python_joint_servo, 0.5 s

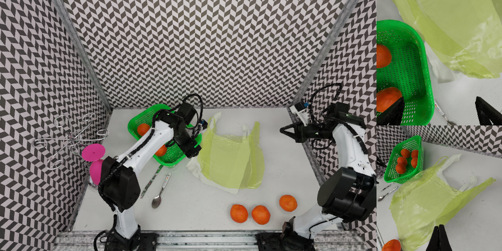R joints -23 95 90 -69 -54 -46, 366 -316 260, 47 67 -58, 60 -72 -35, 0. L joints -32 105 99 -67 8 21, 337 71 187, 17 -27 -95, -81 -58 2, 91. Camera -120 67 903, 63 1 -78, 0 -100 -1
right.servo_j([-0.406, 1.654, 1.569, -1.203, -0.943, -0.800])
right.gripper.move(0.000)
left.servo_j([-0.561, 1.826, 1.733, -1.165, 0.133, 0.364])
left.gripper.move(0.091)

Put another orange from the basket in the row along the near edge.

left.servo_j([-0.235, 2.237, 2.348, -1.372, 0.215, 0.064])
